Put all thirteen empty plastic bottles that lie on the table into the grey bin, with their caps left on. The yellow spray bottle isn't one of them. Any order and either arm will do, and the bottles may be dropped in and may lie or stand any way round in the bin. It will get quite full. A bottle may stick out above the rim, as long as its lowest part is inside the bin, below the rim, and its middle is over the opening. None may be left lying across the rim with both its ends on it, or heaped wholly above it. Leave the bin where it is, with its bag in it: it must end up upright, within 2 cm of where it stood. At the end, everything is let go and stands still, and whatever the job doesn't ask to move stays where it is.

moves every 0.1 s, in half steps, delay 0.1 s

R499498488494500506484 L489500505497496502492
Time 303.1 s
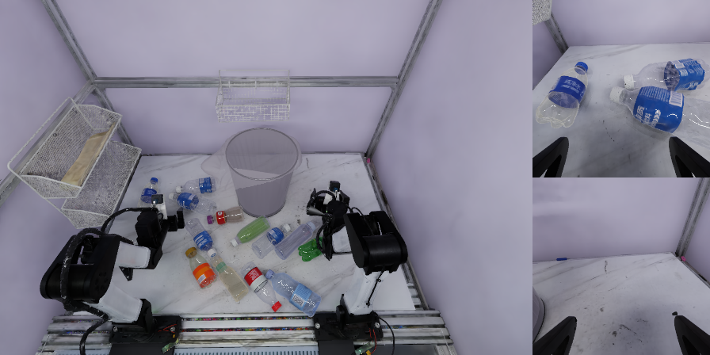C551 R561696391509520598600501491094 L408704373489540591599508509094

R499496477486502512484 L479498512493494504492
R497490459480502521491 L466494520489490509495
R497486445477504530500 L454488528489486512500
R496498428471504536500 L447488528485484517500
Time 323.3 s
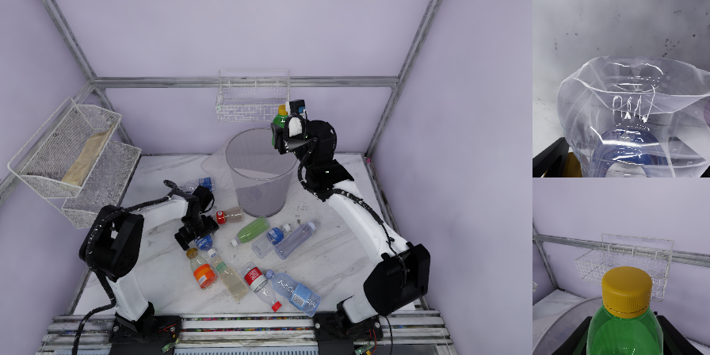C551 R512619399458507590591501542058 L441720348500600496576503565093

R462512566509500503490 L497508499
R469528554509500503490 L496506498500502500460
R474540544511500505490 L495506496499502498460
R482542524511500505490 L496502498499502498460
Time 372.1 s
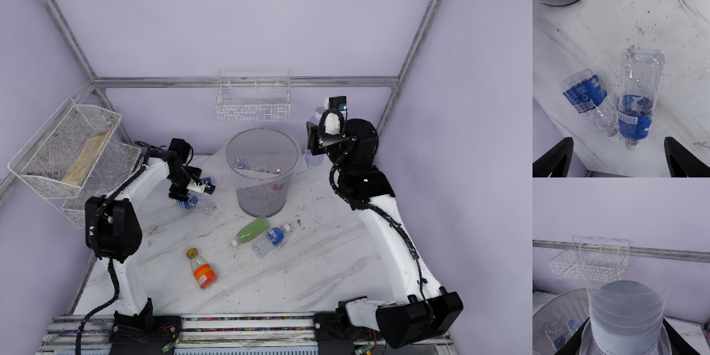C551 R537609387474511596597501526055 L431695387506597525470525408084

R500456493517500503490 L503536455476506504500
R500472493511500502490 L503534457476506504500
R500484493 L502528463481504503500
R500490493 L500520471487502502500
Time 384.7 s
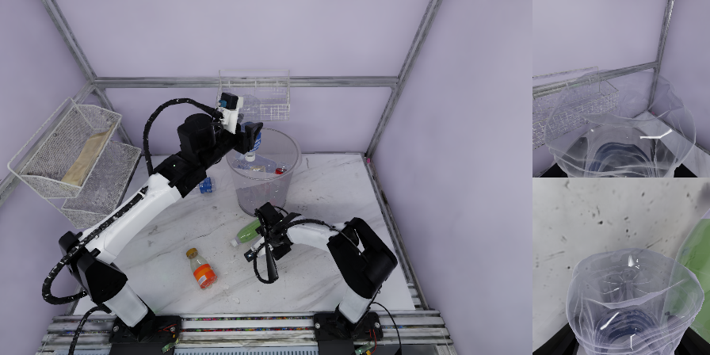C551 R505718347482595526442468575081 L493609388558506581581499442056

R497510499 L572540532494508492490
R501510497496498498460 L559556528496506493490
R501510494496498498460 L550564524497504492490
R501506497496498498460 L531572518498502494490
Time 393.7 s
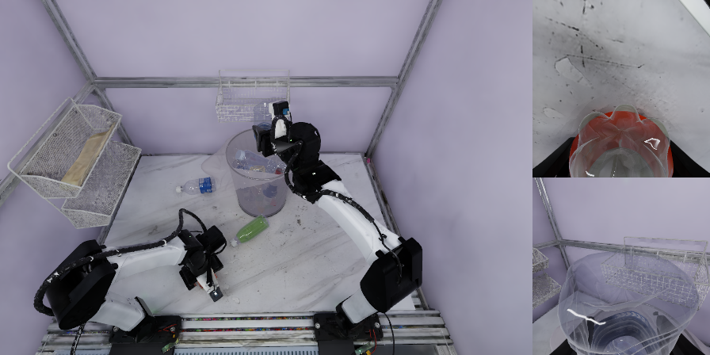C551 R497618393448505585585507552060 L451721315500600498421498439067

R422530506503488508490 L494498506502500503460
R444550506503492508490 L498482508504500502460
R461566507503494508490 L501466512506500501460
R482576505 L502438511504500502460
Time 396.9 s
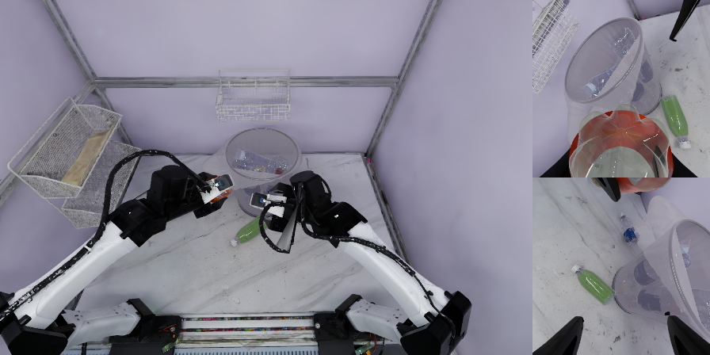C551 R503657347440564548518452586081 L470643356551550570547553429056

R483628492492470445500 L511342560521476426490
R482624495492470448500 L508340559519478425490
R482616498493470450500 L504340557519478425490
R481604501495470453500 L502342554519480425490
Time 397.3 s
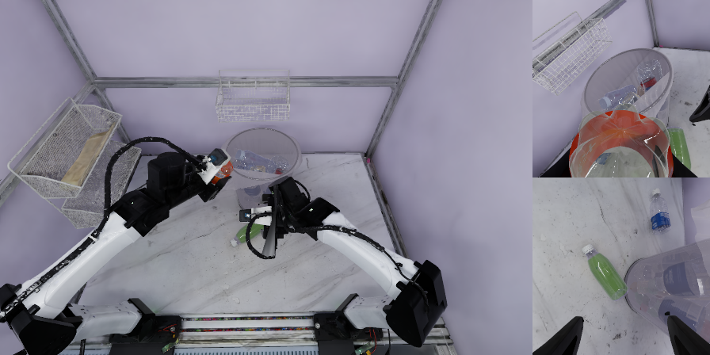C551 R498674347451578538494453588081 L472632365552536577567539437056

R481592503498472458500 L501346548521482426490
R490562499499480469500 L497368531521488441490
R494556499497480471500 L493376526520488443490
R493552500498480472500 L491380523519490446490
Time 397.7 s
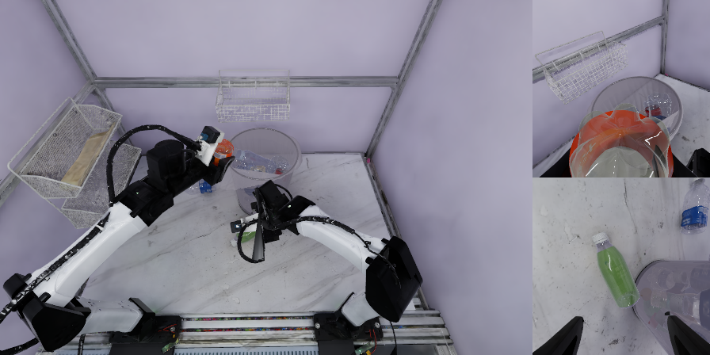C551 R495686348461586533476456587081 L473623372552524582579521443056

R493548497498482475500 L491386518519490453490
R501550490496480472500 L489390517521490455490
R505542489497480471500 L489394512519492456490
R506536491497478471500 L488400508521492462490
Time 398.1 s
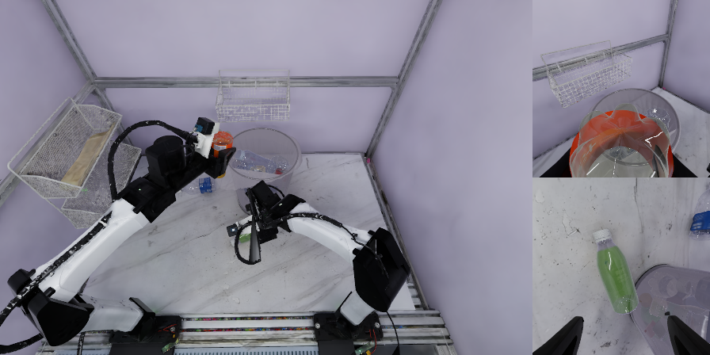C551 R492690350466589532465457583081 L474619375552518583583509446056

R508540490497478471500 L486406504521494470490
R511544488494480470500 L486412500522494476490
R511546488494482473500 L486414500522496478490
R509546489492482474500 L487416499523496480490
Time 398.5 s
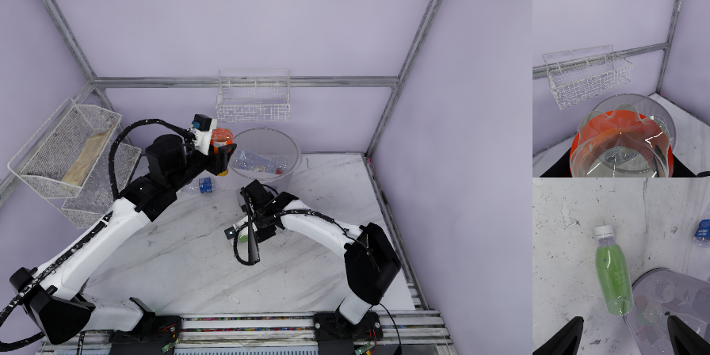C551 R491692352471590532455458579081 L474617375552515584584503447056

R511544488493482476500 L487418499521496481490
R508544487492482477500 L489424498521496484490
R509540484493486478500 L491440497517496486490
R511536483492490481500 L493464497512498492490
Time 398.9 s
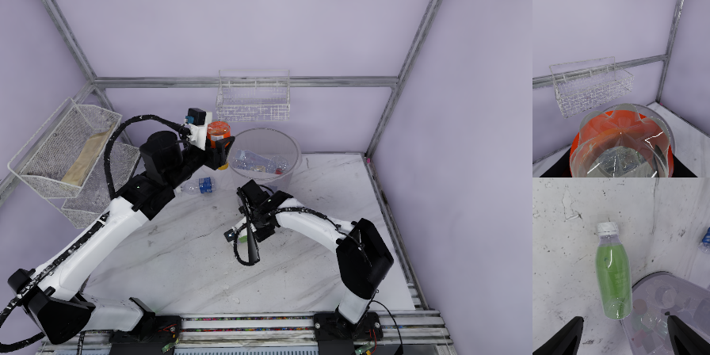C551 R490694353474592531447460575081 L473610376552507585585501448056

R514532481492492484500 L496482498505500497490
R516528480490494485500 L497492495
R516528480490496485500 L499496496
R513526484491496489500 L499498496
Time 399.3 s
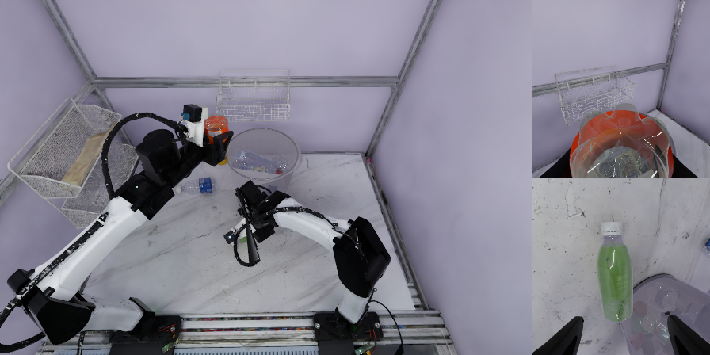C551 R490696352476593530444462573081 L473607376551503586586500449056

R508518487493498493500 L499498496
R507508493 L499498496
R504506495 L498498497
R501502497 L498498497
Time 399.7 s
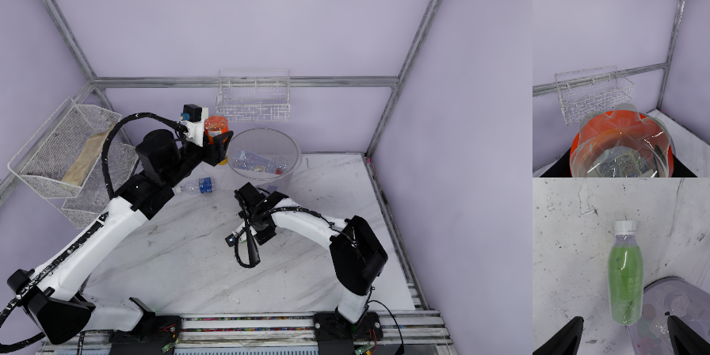C551 R492698351480594527441467574081 L473607376551503586586500449056

hold
hold
L500504500
L500506500
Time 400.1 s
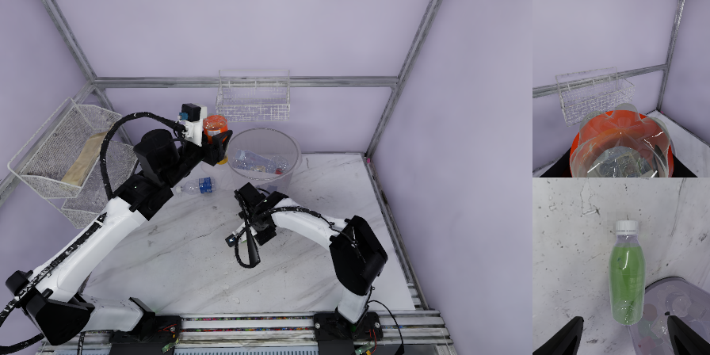C551 R492698351480594526441467574081 L472606376551502586586500449056

L500506500
L503506501
L503506501
hold
hold
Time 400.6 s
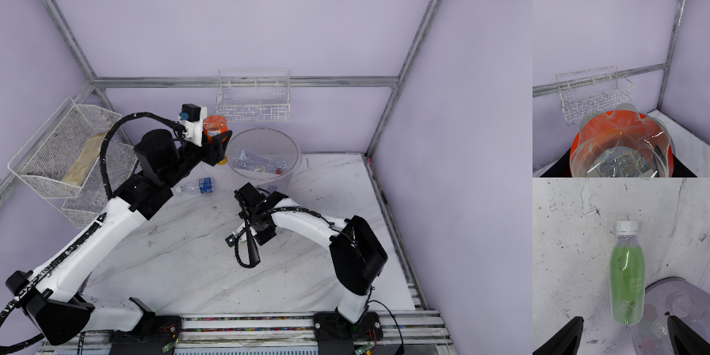C551 R492698351480595526441467574081 L472607376551503586586500449056

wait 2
R489514505497500495507 L514498517
R479526509492498491507 L527494533502500499490
R471538510487498487505 L544490555503502498490
R470540506483498485500 L558502572
R471548503480498484500 L563510580503502501490
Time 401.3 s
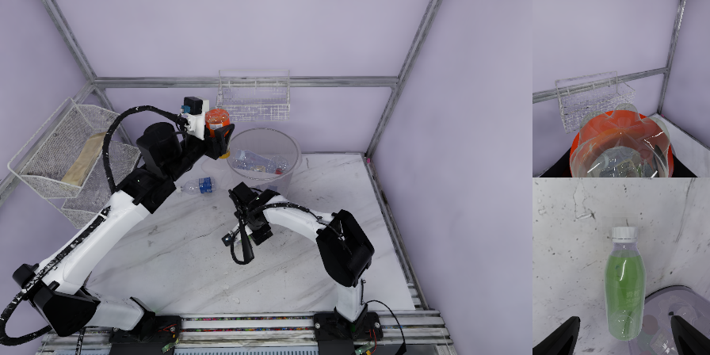C551 R488703353484596521439473575087 L475603380551501586586500449056

R472558502480498484500 L567508578504504499490
R484570498485500488500 L568506573506504498490
R497576495489500491500 L569504572508504497490
R501560494494502494500 L571508570511506498490
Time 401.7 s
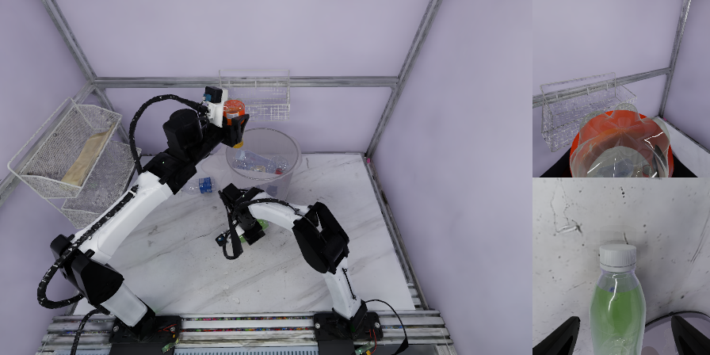C551 R483714354490599513437484576088 L483605393552501586586500448056

R499548498 L571516570509506499490
R501532497 L573526569509506499490
R502522496 L573530567509506499490
R506514494 L574536564509506499490
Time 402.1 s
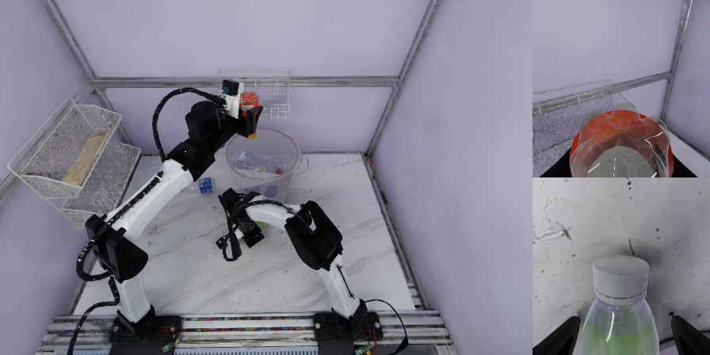C551 R483720355491599512437485576088 L492607404553498585585500447056

R507514493 L573540562509506499490
R508512490498502497460 L568550556509504499490
R509512492498502497460 L565560551507504500490
R509508492498502497460 L553574537507504500490
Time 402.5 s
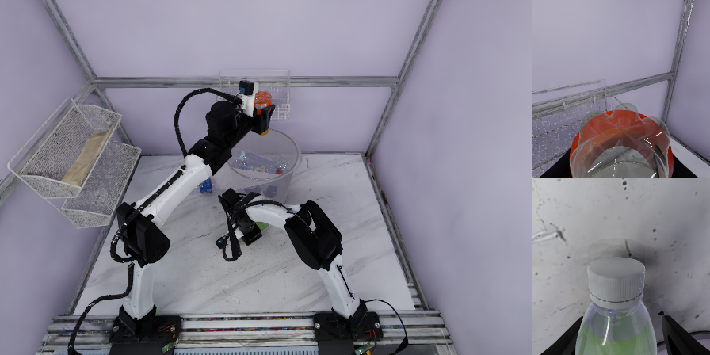C551 R482720355491599513437484576063 L501613414554496584584501446056

R507506493499500498460 L542582527507504500490
R506488494499500498460 L526582514507502500490
R502472496500500500460 L522582507507502500490
R504442492 L517560503506502501538
